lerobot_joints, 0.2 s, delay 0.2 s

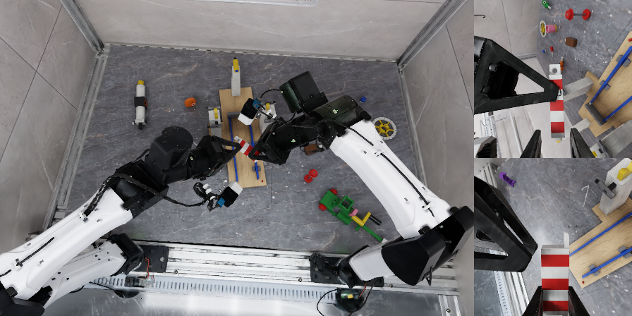R joints 33 97 91 -64 -34 -21, 264 -20 220, -8 63 -77, 85 -36 -38, 23. L joints -40 66 49 -13 15 102, 257 34 236, 48 -74 -47, -21 42 -88, 28. Camera 23 20 829, 34 1 -94, 6 -100 1
{"right_j1.pos": 33.3, "right_j2.pos": 97.1, "right_j3.pos": 91.4, "right_j4.pos": -64.2, "right_j5.pos": -34.2, "right_j6.pos": -20.8, "right_grip.pos": 25, "left_j1.pos": -40.0, "left_j2.pos": 65.6, "left_j3.pos": 48.7, "left_j4.pos": -12.9, "left_j5.pos": 14.7, "left_j6.pos": 102.0, "left_grip.pos": 29}

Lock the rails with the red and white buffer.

{"right_j1.pos": 33.3, "right_j2.pos": 97.1, "right_j3.pos": 91.4, "right_j4.pos": -64.2, "right_j5.pos": -34.2, "right_j6.pos": -20.8, "right_grip.pos": 11, "left_j1.pos": -40.9, "left_j2.pos": 68.4, "left_j3.pos": 47.9, "left_j4.pos": -8.4, "left_j5.pos": 13.2, "left_j6.pos": 100.8, "left_grip.pos": 30}
